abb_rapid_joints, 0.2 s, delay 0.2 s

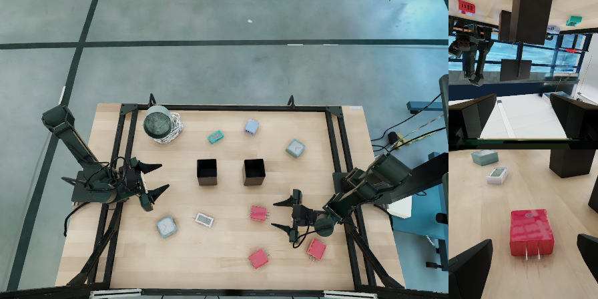R joints 46 105 15 56 48 27, -113 -157 54, 16 91 -37, 98 -18 -1, 68. L joints -51 30 0 17 -75 -21, -10 243 181, 40 -92 -6, 91 40 -14, 80. Camera -302 38 1056, 41 -1 -91, 0 -100 1
T_ROB_R: MoveAbsJ [45.6,104.6,14.7,55.8,48.4,27.5], vmax, fine, tool0;
T_ROB_R: g_MoveTo 68.1;
T_ROB_L: MoveAbsJ [-51.1,30.3,0.0,16.7,-75.3,-20.9], vmax, fine, tool0;
T_ROB_L: g_MoveTo 79.8;

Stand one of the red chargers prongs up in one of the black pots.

T_ROB_R: MoveAbsJ [42.9,115.0,16.6,65.7,46.1,25.5], vmax, fine, tool0;
T_ROB_R: g_MoveTo 36.4;
